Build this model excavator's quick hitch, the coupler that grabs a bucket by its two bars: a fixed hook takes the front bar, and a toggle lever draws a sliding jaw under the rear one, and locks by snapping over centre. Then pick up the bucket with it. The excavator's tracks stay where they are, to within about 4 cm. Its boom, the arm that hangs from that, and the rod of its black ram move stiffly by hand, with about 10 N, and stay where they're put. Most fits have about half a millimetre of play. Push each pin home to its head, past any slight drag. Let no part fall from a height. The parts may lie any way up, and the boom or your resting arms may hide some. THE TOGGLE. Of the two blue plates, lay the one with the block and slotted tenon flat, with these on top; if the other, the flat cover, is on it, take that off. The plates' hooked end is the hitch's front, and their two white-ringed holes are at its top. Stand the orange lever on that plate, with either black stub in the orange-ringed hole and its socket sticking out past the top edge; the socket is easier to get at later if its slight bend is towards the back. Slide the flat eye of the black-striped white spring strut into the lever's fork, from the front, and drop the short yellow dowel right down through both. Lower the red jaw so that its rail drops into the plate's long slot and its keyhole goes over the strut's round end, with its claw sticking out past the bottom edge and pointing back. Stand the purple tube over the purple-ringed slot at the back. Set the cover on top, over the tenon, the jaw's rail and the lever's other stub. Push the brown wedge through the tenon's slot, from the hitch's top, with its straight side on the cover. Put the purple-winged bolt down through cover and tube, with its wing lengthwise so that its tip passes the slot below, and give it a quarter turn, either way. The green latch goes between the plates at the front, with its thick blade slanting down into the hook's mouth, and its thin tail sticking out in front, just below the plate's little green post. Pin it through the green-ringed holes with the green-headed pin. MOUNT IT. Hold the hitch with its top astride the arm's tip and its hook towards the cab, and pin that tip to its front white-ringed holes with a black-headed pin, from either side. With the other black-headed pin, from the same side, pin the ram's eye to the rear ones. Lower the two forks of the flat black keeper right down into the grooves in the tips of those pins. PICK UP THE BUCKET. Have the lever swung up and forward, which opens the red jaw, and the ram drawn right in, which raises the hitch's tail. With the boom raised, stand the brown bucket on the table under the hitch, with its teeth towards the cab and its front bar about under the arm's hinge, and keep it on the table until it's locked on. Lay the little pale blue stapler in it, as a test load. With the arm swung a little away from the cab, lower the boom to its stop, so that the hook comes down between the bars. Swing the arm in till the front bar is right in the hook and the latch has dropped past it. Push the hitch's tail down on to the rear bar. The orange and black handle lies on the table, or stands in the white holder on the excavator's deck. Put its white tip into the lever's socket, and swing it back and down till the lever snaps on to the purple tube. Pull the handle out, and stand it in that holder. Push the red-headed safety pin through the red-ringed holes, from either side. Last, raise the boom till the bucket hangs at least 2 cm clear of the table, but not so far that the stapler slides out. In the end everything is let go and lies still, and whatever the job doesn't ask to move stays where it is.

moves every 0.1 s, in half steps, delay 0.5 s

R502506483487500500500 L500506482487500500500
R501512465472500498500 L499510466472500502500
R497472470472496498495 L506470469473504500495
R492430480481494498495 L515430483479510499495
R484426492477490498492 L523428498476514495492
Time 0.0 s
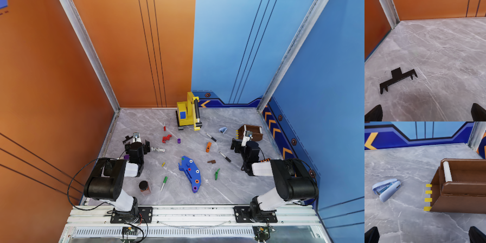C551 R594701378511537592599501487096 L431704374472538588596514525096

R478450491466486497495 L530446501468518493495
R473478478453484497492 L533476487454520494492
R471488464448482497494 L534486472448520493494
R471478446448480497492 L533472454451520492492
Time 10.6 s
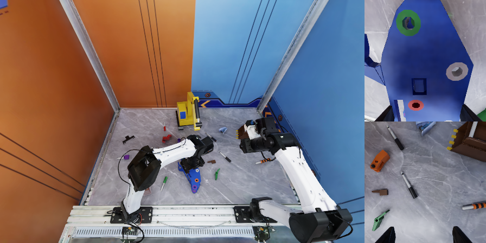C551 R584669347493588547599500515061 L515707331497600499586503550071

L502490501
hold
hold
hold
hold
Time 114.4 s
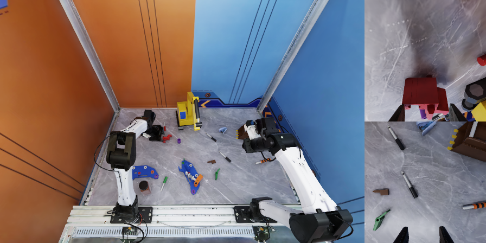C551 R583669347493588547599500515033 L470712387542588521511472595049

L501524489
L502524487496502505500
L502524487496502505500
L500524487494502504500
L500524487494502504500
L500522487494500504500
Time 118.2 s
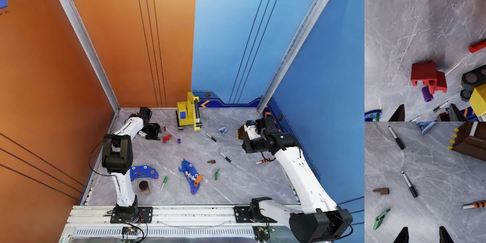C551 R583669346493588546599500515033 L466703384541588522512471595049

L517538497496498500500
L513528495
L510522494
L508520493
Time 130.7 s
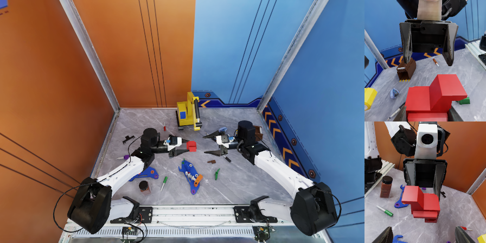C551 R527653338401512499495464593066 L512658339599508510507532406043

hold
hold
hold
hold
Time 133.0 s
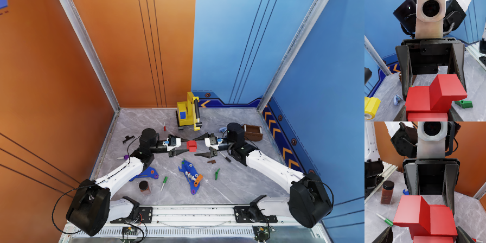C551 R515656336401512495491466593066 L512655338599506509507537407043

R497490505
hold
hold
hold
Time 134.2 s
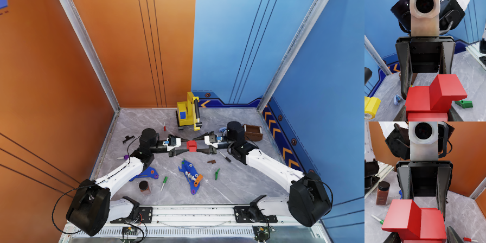C551 R515654337401512497493464593046 L512655338599506509507537407043

hold
hold
hold
L501500498500500500527
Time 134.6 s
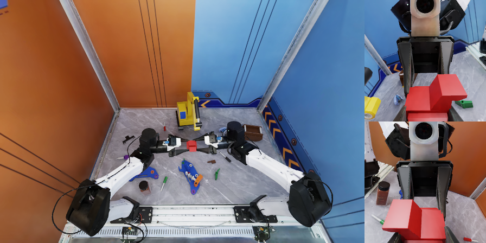C551 R515654337401512497493464593042 L512655338599506509507537407043

L500500500500500500527
L500500500500500500524
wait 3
L489504490499504502500
L477506482496508503500
L446516501488494507500
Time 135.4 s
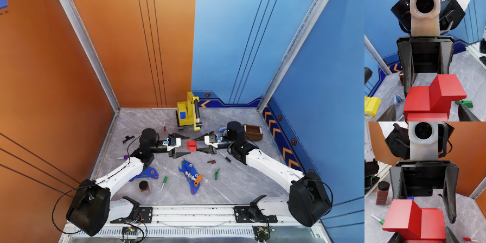C551 R515654338401512497493464593042 L512655338599506509507536407068

L421524522481478511500
R496514505493506492490 L417528553471456519500
R492528512485510486490 L429534570464446525500
R481552516474518472490 L432540576456436532500
R472568522467524462490 L422534580458430537500
R464590516462528444490 L405536568455428538500
R464612511459530429490 L395540552452428539500
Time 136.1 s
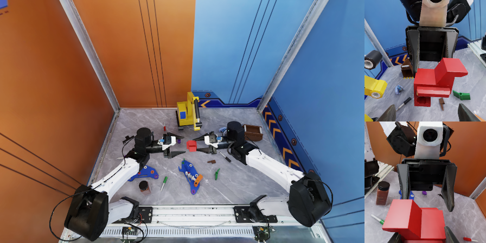C551 R515654338401512497493465593042 L504657341598510516513530405068

R476624495464526418490 L390540529449428537500
R491626482472522411490 L387534513446428534500
R509620473484514408490 L385528494444426529500
R518610471496504407490 L383524481444424524500
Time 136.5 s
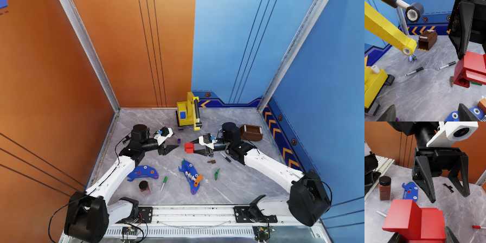C551 R512659337402521501495474596042 L496662350589526537534515407068

R524598474508490410490 L381522465445424522500
R528590478515480414490 L380516454448422521500
R535582479518470416490 L386506445454426522500
R539574479518464416490 L392496439460430523500
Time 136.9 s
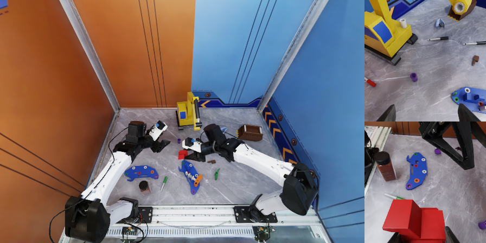C551 R504674335418557503500493600042 L479669357562556555566501425068

R545564480520456416490 L409486445471442519500
R549556481520452416490 L422482449479452516500
R556546480519446414490 L444480464488466512500
R559538479517442413490 L461480475494478508500
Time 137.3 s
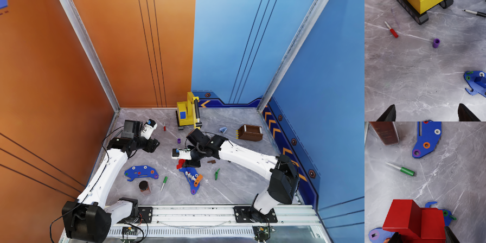C551 R502686329447585502491492599042 L463673354534577554588494454068

R535538483514448429490 L476480486497486505500
R513542486513456446490 L485480490501492503500
R522546491506470461490 L489480495504494502500
R534546494500482467490 L490480497504496502500
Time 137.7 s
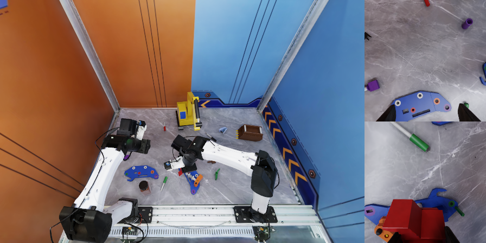C551 R503694326479598505468488594042 L451673347512587548598497479068

R541534498497490474490 L490480497
R538530498496494476490 L492480498
R537526498495494478490 L494484499
R532524498494496480490 L496490498
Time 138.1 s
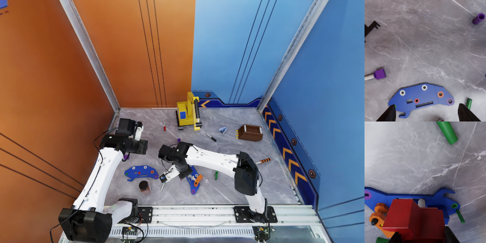C551 R502699323503599513444491582042 L448673345507589545599499485068

R532524498494496480490 L497496496
R533524496494496480490
R529520496495496482490
R523510498497498488490
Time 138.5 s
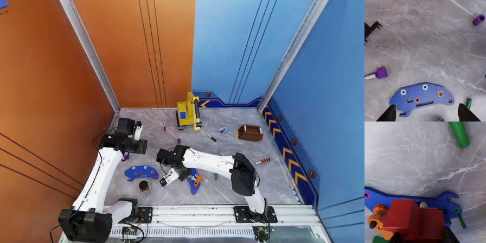C551 R502702322506599515440492580042 L448671345507589546599500486068

R515504501497500492490
R509502500
R504502502
hold
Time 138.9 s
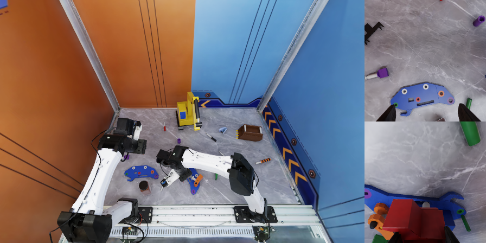C551 R504704322510599514439495579042 L447670345506588547599500487068

R497498501
R497498501
R497498501
R497498501
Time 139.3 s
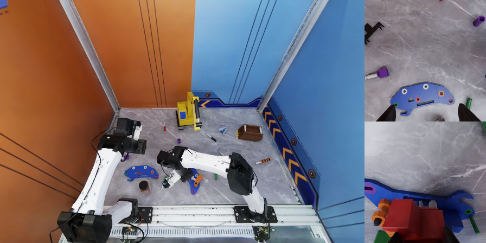C551 R506705322515598512438500579042 L447670345506588547599500487068

R497498501
R496498500
R496498500
R497498501
R494498504501500503490
R493498505502500505490
R493498505
R493498505
R494498504
R494498504
R495498502
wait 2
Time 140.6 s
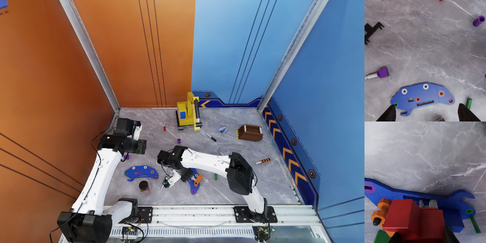C551 R506705322515598512439500579042 L447670345506588547599500487068

hold
R503498499
R503498499
R503496499
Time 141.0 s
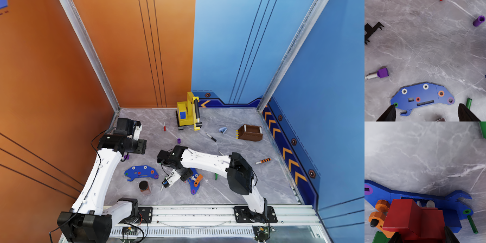C551 R506705323514598513439499579042 L447670345506588547599500487068

R503496499
R502496501
R500494500
R499494502
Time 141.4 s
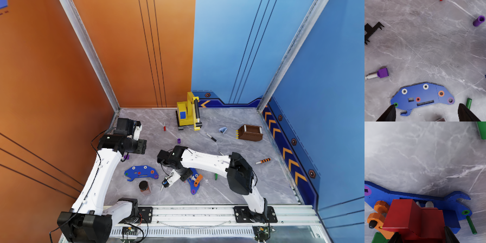C551 R505705323514598513438498579042 L447670345506588547599500487068

R500494500
R500496500
R500498500500500500490
R501504498
R501506498499500497490
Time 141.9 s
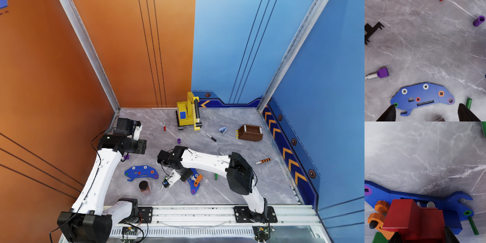C551 R506705323514598513438499579042 L447670345506588547599500487068

R503508499
R503512499498500495490
R503510499
R503510499
R503510499
R503510499
R503510499
R503510499
R501510498
R500510500
R500508500
R500504500
hold
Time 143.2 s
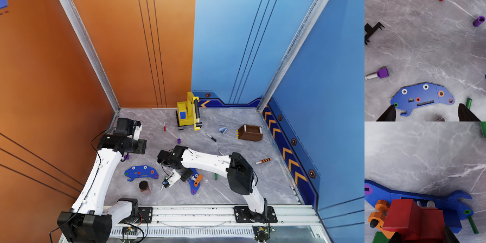C551 R506705322514598513438499579042 L447670345506588547599500487068

hold
hold
hold
hold
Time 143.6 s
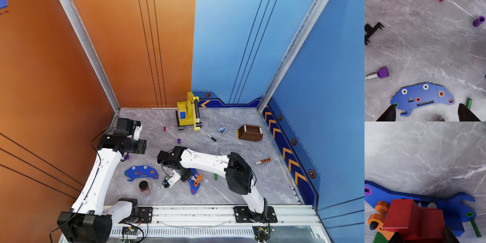C551 R506706322516598512438500579042 L447670345506588547599500487068

R496506500501502503490
R493512501502502505490
R500516500502510505490
R506520501502518505490
R514520502501526503490
R515514505503530504490
R517510506501528503490
R519512502501524503490
R514508498501518503490
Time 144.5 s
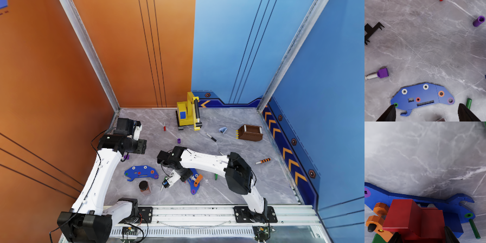C551 R506707323515598512438500579042 L447670345506588547599500487068

R507504495500512504490
R501498494500508504490
R500496496500506504490
R500496496500506504490
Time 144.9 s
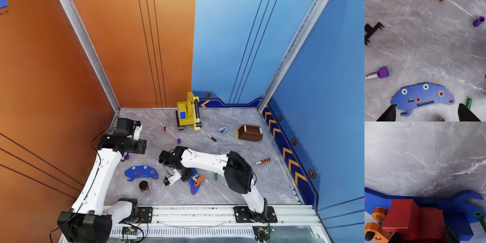C551 R508709324517598511447499585042 L447670345506588547599500487068

R500496496500504504490
R500496496500504504490
R500494496
R497492496
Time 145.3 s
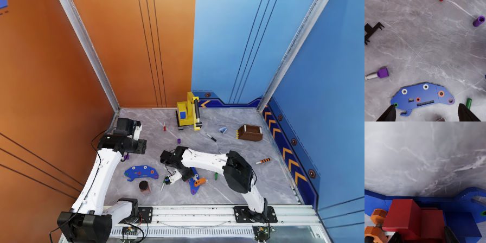C551 R510711324519598511452500588042 L447670345506588547599500487068

R497492496
R496492498
R498494499
R500496500
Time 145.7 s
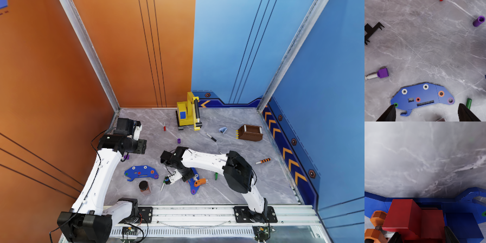C551 R510711324518598511454499589042 L447670345506588547599500487068

hold
hold
hold
hold
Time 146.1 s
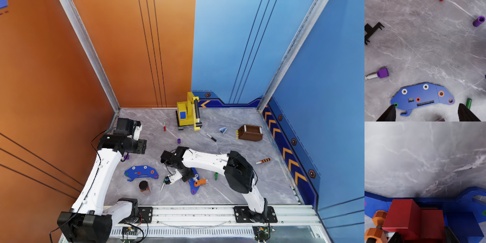C551 R510711324517598510454499589042 L447670345506588547599500487068

R500502500
R500504500
R502506501499500497490
R503510499
R503512499
R503514499
R503514499498500495490
R503516499
R503516499
R503518499496498494490
R503518499496498494490
